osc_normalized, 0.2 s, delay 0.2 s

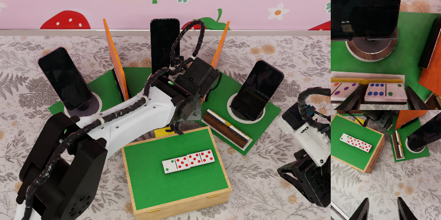R 232 -211 215, 43 37 -82, 63 -77 -1, 44. L 469 -20 34, 54 1 -84, 2 -100 0, 65. Camera 6 7 759, 53 0 -85, 0 -100 0

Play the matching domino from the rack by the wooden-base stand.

[0.000, 0.000, 0.000, 0.000, 0.000, 0.000, 0.08, 0.000, 0.000, 0.000, 0.000, 0.000, 0.000, 0.07]
